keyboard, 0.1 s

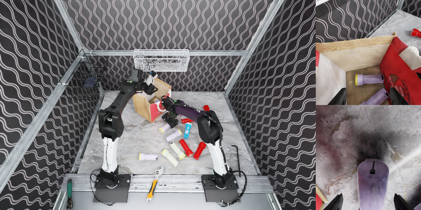R 77 852 504, -14 99 7, 63 14 -76, 69. L -29 640 676, 63 58 52, 64 -1 -77, 59. Camera 891, 0 78 63, 100 0 0

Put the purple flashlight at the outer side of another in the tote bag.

R> d1 f1
